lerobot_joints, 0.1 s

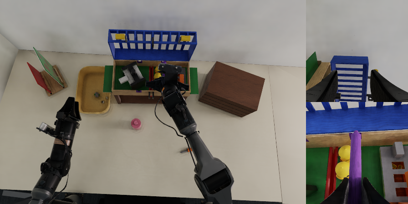R joints 29 121 -117 -18 51 38, 519 -61 232, 66 10 -75, 2 -99 -11, 15. L joints -7 70 -31 -7 -31 -84, 379 264 305, 100 -6 -5, 5 0 100, 37. Camera 195 -3 1002, 28 -2 -96, 5 -100 3
{"right_j1.pos": 29.0, "right_j2.pos": 120.5, "right_j3.pos": -116.9, "right_j4.pos": -18.0, "right_j5.pos": 50.9, "right_j6.pos": 38.0, "right_grip.pos": 15, "left_j1.pos": -7.4, "left_j2.pos": 70.3, "left_j3.pos": -31.5, "left_j4.pos": -6.7, "left_j5.pos": -31.0, "left_j6.pos": -83.7, "left_grip.pos": 38}

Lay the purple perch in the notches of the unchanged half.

{"right_j1.pos": 29.0, "right_j2.pos": 120.1, "right_j3.pos": -114.2, "right_j4.pos": -18.4, "right_j5.pos": 48.2, "right_j6.pos": 38.7, "right_grip.pos": 0, "left_j1.pos": -7.4, "left_j2.pos": 70.3, "left_j3.pos": -31.5, "left_j4.pos": -6.7, "left_j5.pos": -31.0, "left_j6.pos": -83.7, "left_grip.pos": 39}
